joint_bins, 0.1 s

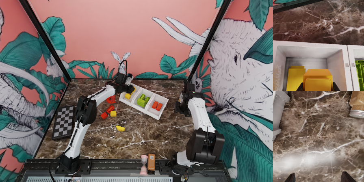R joints -10 84 72 -64 0 0, 298 -355 163, 23 -5 -97, -18 -98 1, 55. L joints -28 140 119 -25 11 -7, 548 -30 98, 51 -50 -70, -50 -84 23, 30. Camera -118 -61 887, 63 -1 -77, 0 -100 1

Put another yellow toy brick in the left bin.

128 128 128 128 128 128 153 128 128 129 128 128 128 0
